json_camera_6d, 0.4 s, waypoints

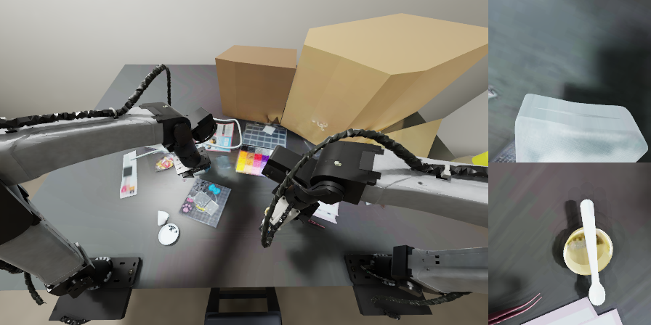R 115 128 440, -10 49 86, -68 -67 30, 29. L -158 34 533, 0 50 87, 91 -37 21, 45. Camera 541, 1 -50 -87
{"right": {"position": [0.115, 0.128, 0.440], "rotation": [-0.721, 0.562, -0.405, -0.685, -0.666, 0.296], "gripper": 0.029}, "left": {"position": [-0.158, 0.034, 0.533], "rotation": [-0.424, -0.787, 0.449, 0.906, -0.367, 0.212], "gripper": 0.045}}

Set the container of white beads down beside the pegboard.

{"right": {"position": [0.152, 0.127, 0.428], "rotation": [-0.816, 0.412, -0.405, -0.556, -0.749, 0.360], "gripper": 0.035}, "left": {"position": [-0.115, 0.066, 0.498], "rotation": [-0.241, -0.848, 0.472, 0.971, -0.212, 0.114], "gripper": 0.040}}
